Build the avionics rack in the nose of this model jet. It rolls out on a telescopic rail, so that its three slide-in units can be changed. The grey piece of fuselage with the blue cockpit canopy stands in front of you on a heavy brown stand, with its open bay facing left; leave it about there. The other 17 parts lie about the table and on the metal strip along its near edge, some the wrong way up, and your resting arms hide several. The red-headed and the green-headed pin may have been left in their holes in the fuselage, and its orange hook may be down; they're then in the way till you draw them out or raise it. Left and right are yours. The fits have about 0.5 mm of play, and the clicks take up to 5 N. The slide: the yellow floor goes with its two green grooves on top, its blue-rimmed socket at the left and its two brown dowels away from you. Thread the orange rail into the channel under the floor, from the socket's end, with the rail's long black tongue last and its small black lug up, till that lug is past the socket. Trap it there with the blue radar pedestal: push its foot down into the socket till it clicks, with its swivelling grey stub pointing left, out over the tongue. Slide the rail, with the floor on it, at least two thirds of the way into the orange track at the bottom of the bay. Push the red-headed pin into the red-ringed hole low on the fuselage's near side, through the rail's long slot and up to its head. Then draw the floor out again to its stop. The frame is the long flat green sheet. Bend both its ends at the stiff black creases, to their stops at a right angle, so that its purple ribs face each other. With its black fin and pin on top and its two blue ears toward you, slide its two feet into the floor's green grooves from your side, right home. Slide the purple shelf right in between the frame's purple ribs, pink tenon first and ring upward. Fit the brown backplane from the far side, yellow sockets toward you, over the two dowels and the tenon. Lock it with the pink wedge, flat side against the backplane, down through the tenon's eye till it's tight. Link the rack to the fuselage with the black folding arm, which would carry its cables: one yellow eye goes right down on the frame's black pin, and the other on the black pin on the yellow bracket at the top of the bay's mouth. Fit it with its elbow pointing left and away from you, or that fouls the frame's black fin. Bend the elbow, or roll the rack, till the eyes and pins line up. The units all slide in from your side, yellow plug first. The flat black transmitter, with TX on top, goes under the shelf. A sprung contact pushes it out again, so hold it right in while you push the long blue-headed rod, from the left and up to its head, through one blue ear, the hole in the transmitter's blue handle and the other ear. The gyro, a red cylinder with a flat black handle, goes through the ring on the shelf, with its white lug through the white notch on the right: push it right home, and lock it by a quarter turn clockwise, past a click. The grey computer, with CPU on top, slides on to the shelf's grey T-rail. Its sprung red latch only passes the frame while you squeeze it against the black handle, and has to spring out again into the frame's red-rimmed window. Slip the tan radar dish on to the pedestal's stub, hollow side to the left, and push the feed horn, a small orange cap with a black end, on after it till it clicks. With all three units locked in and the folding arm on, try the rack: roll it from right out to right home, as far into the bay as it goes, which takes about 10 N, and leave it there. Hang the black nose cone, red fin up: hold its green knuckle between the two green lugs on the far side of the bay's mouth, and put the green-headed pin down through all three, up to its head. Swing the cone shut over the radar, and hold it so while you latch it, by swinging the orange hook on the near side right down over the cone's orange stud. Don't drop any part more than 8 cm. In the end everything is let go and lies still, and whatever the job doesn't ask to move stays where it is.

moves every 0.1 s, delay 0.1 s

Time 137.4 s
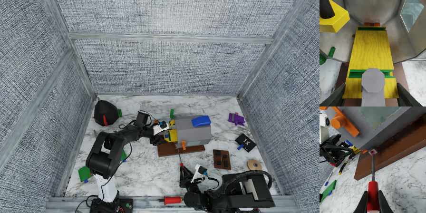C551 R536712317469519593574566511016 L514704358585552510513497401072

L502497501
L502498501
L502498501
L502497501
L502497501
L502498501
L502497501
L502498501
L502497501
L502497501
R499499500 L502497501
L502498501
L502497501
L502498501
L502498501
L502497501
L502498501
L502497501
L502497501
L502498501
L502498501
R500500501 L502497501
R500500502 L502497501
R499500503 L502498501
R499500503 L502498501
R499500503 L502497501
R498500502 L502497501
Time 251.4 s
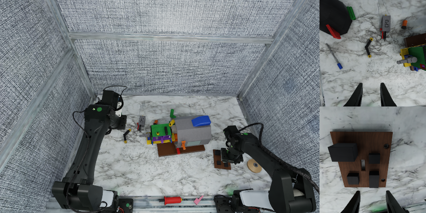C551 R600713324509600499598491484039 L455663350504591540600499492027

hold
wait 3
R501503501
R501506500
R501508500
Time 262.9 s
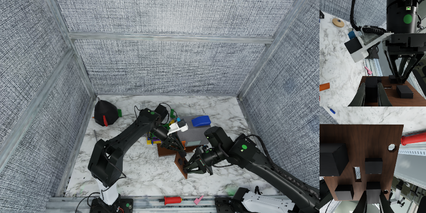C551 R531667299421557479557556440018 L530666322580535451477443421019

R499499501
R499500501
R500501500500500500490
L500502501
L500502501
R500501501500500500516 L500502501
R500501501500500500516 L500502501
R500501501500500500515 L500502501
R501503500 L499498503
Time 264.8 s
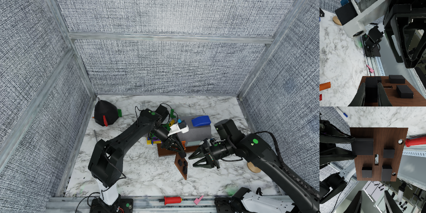C551 R537659304418555484552562441034 L530667321579538452477445420019

R506508489494497495500 L501496500
R505508491494498496500 L501496501
R505507492495498496500 L502496501
R504506494495498496500 L502496501
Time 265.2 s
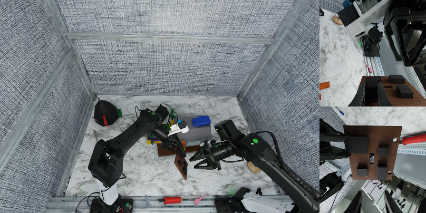C551 R538660302419556481555559441034 L530667321579538451477444420019

R503504495496499497500 L502497501
R502501497 L501498501
R501499498
hold
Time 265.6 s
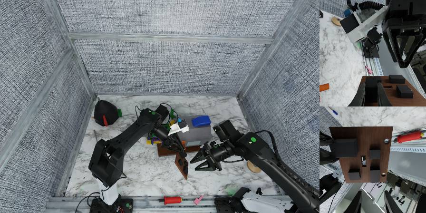C551 R539661301421557478557556440034 L531666321579536451477444421019

hold
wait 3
L480497504500492508490
L461493508499485516490
R491506510513502496494 L444490510500479524490
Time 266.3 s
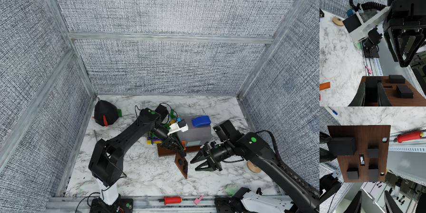C551 R539661301421557478557556440034 L529666323580537453480442421019

R482514521525504491494 L435489507500477529490
R475521531535507486491 L436490509500475531490
R473527541540511483494 L438493516499472532490
R474531549542515483492 L445494528501469529490
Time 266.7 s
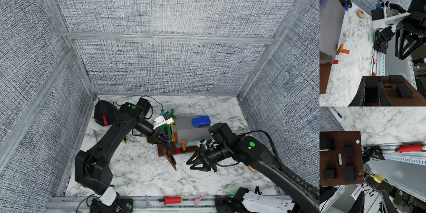C551 R534663302425565489562564455025 L511659328580554473513440421019

R475533553544517482494 L450493537503466527490
R477532555545518483492 L460492546505464522490
R478528555547518484494 L467490553508462519490
R479525557548518486494 L472488560511461516490
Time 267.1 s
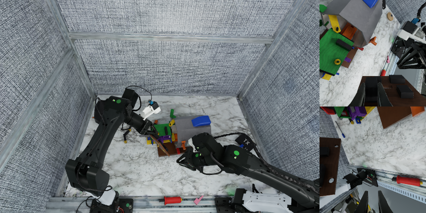C551 R524673309437575520571566477014 L498656339571570497550447431019

R479522557550517487500 L474485566513460515490
R478524560549516488500 L474484572515458514490
R477523561547515490500 L473486576515457514490
R477522562544514493491 L472499577513458515490
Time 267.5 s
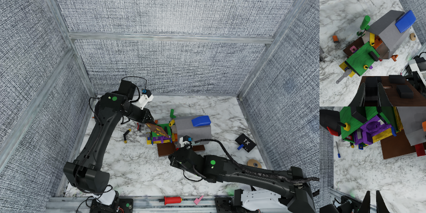C551 R516686321451568554580560497010 L492651354558577526576459450019

R477520559542513495491 L471507577512458516490
R485505543532510499500 L474522568509464517490
R494491528523509502500 L475531561508469518490
R501480517515507505500 L476538551505474518490
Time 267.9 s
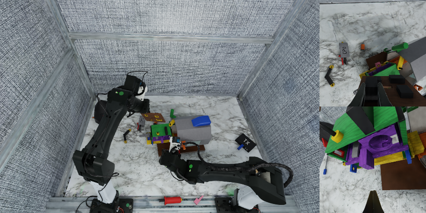C551 R509698334460553575586551510000 L487658372535584543594473478019

R504483512511507504500 L478543543504479517490
R507490508508506502500 L488548531500481516490
R508494506506506501500 L497552521496481516490
R508497505505505500500 L515546508493481514490
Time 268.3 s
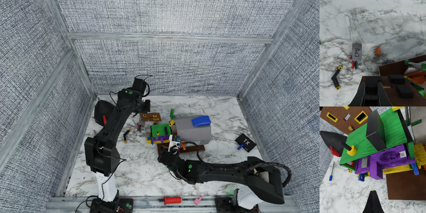C551 R507694337460545580584553512000 L484673381516590541599484495019

R507499503503504499500 L526539496491480512490
R504499501502502499500 L517517496496484510490
L502500499502488508490
L489492503505491507490
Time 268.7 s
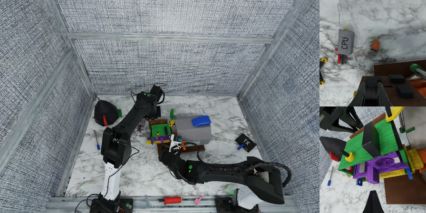C551 R509693338463542583584553511000 L495687379506596529599492507019

R500502498 L483491507506492507490
R499501498 L485490508506494507490
L486490508507495507490
L488491508506496506490
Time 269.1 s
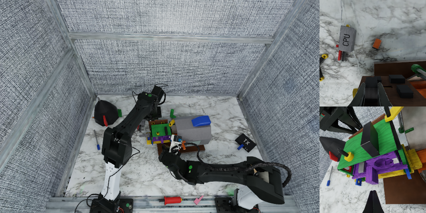C551 R509693338463542583584552511000 L495687378503596529599493511019

L490493506505497505490
L493493505505498503490
L496494504504499502490
L498494502
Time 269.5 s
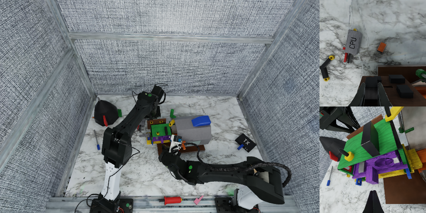C551 R509693338463542583584552511000 L492687380498595532599498514019

L500495500
L500496499
L501498499
hold
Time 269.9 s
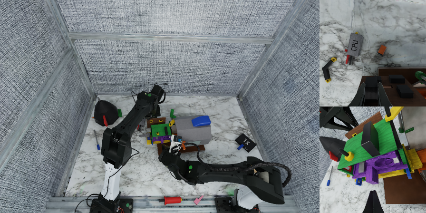C551 R509693338463542583584552511000 L492685380497594534599498514019

L501503498
L501503498
L501503499
L501502499
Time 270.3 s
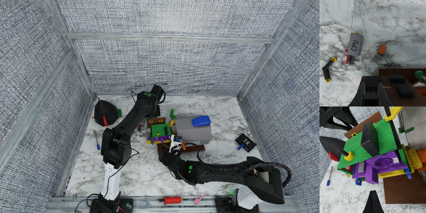C551 R509694338463542583585552511000 L492685380497594534599498514019

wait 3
R499499504 L504501498
R499499507 L508501498
R499499507 L507501498
R498498508 L508501498
R497498510 L510501497
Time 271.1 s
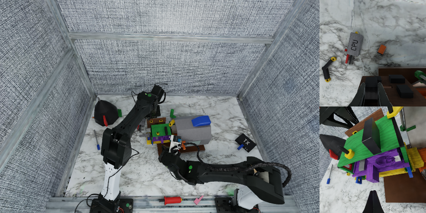C551 R509694338462543582585552512000 L492685380497594534599498514019

R498497512 L509501497
R498497511 L510501498
R498498509 L509501498
R497499507 L508501499
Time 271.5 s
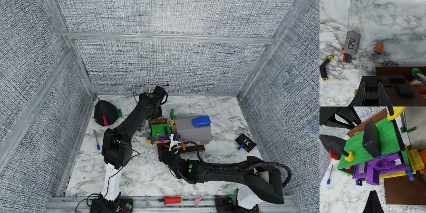C551 R509694339462543582585552512000 L495685379498594534599497514019

R497499507 L506501500
R498499507 L504501501
R498500507 L502501501
R499501504 L502501501
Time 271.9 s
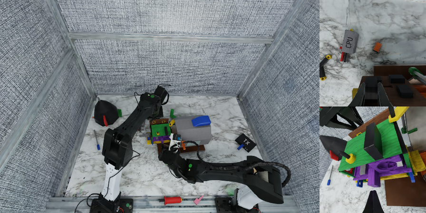C551 R509693340462543582585552512000 L496685379499594534599496514019

R498500502 L502503501
L501505501
L500508500497500501490
L499507500
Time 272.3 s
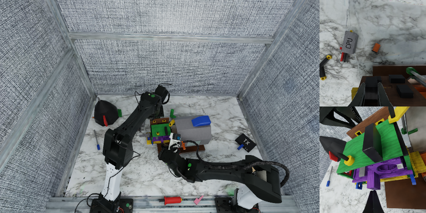C551 R508693340462542582584552512000 L497684379498594535599497514019

L499504500
hold
L500498501
L500498500
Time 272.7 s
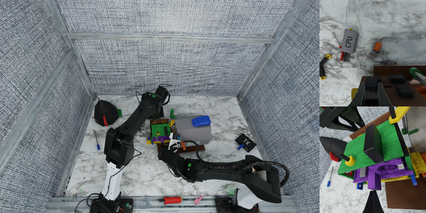C551 R508693341462542582584553512000 L496686379497594533599498514020

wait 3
L502500498
L502500496
L502500495
L500500495
L500500495
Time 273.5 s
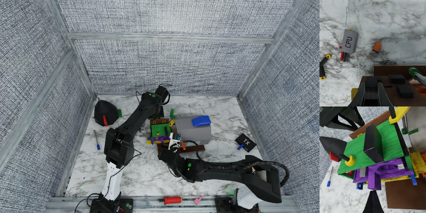C551 R508693341462542582584553512000 L497686379497594533599498514020

L501499494
L501498495
L501497494
L502493495
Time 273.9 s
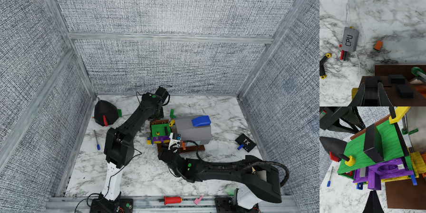C551 R508693341462542582584553512000 L496687378496595531599499514020

L502490496
L502491497
L501492497
L501493497
L502495496
L502493496
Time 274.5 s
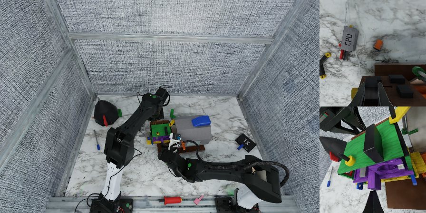C551 R508693341462542582584553512000 L496688377496595531599499514020

L502490496503500498490
L502487497503500498490
L501486497503500498490
L501487496503500498490
L501488495503500498490
L501488493503500498490
L502488491503500498490
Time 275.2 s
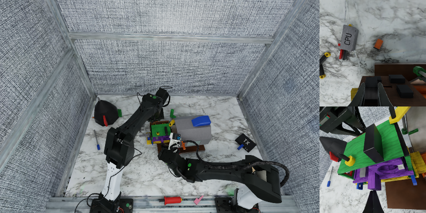C551 R508693341462542582584553512000 L496688377496595531599499514020

L502489492
L502489492
L501490492
L501490492
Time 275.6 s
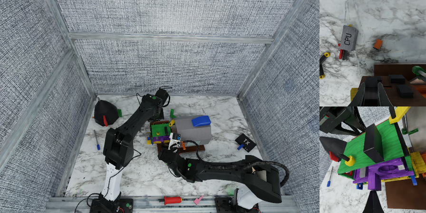C551 R508693340462542582584552512000 L497688377497595532599499514020

L501490492
L501490492
L501490493
L501494493
L500499494
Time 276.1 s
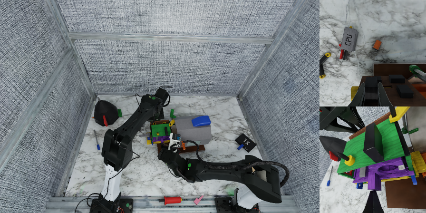C551 R508694340462543582584552512000 L497685376498594534599497514020

L500503497
L498503502
L498502504
L499502505
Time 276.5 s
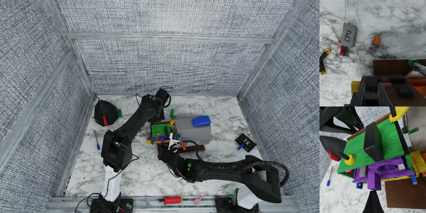C551 R508694340462543582584552512000 L497685374498595533599498513020

L500502504
L500502504
L501502504
L501502504
L501502503
L500502503
L500502503
L500502503
L500502503
L500502502
L500502502
L500502502
L501502499
L501502496
L501502493500499501490
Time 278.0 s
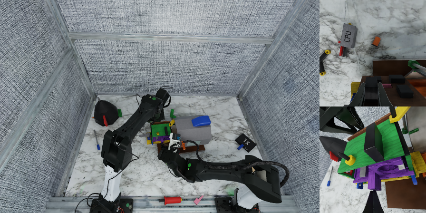C551 R508693340462542582584552512000 L497685374498594533599497513020

L501502490
L499502488498500501490
L499503486497501502490
L500503484496501503490
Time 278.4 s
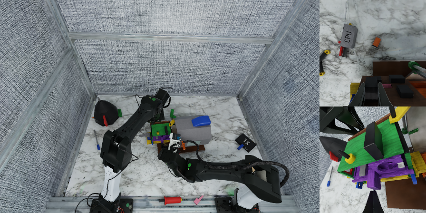C551 R508693340462542582584552512000 L497685374498594534599496515020

L500504482495502503490
L500505480494502503490
L500506478493502503490
L500507476492503503490
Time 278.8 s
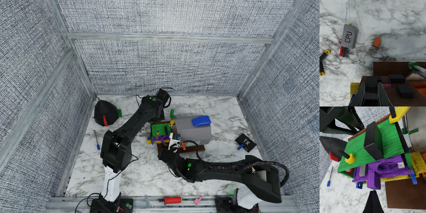C551 R508693340462542582584552512000 L497685374497594535599497515020

L500507474491503503490
L500508471490503503490
L500509469489504503490
L500509470489504503490
